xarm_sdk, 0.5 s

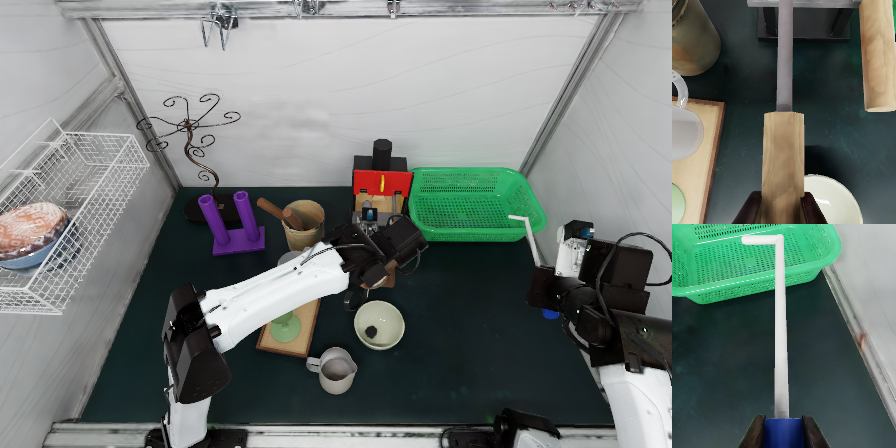R 243 -362 260, 72 -18 -67, -24 -97 0, 22. L 307 -41 198, 57 -5 -82, -7 -100 1, 22. Camera -78 14 792, 65 1 -76, 1 -100 -1
right.set_servo_cartesian([243.1, -362.0, 260.2, 179.7, -48.0, -13.8])
right.set_gripper_position(198)
left.set_servo_cartesian([307.1, -40.7, 197.9, 179.5, -34.7, -3.7])
left.set_gripper_position(197)

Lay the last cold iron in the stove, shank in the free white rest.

right.set_servo_cartesian([243.1, -362.1, 260.2, 179.6, -48.1, -13.7])
right.set_gripper_position(0)
left.set_servo_cartesian([370.1, -44.9, 196.8, 179.1, -35.0, -4.7])
left.set_gripper_position(0)
